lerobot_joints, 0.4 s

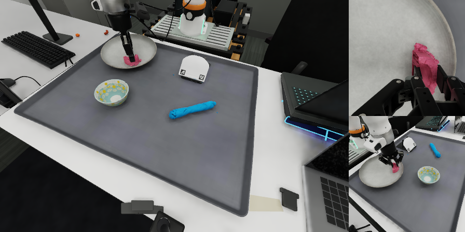R joints 34 14 -46 -140 32 148 11, 480 -95 55, 6 12 -99, 76 63 12, 26. Camera 900 302 416, -51 -23 -83, -43 90 2
{"j1.pos": 34.5, "j2.pos": 13.8, "j3.pos": -45.8, "j4.pos": -139.8, "j5.pos": 32.4, "j6.pos": 148.3, "j7.pos": 10.8, "grip.pos": 30}

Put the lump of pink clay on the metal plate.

{"j1.pos": 33.4, "j2.pos": 14.1, "j3.pos": -45.2, "j4.pos": -139.8, "j5.pos": 35.0, "j6.pos": 148.6, "j7.pos": 7.8, "grip.pos": 9}
